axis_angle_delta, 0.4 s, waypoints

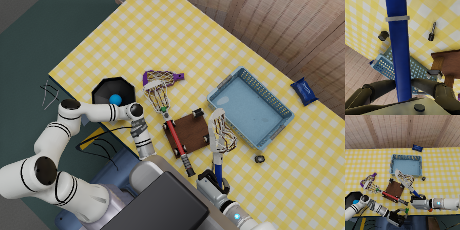R 315 -133 191, 70 -5 -71, -38 82 -43, 21, tips -10 78 127, -9 124 134, -15 89 80, -33 88 75, -52 93 72. L 213 -50 121, 50 -86 8, -76 -48 -45, 14, tips -7 81 127, -5 121 134, 5 90 80, 22 91 75, 41 97 72. Camera 210 -18 1110, 17 16 -97, 67 -74 0

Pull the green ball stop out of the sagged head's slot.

right position: 0.0 0.0 0.0; rotation: 0.64 -0.09 0.76 0.1; gripper: 0.0; thumb: 0.0 -0.1 0.0; index: 0.0 0.0 0.0; ring: 0.0 0.0 0.0
left position: -0.4 -1.5 -3.1; rotation: 0.34 0.91 0.24 25.5; gripper: 0.0; thumb: 0.0 0.0 0.0
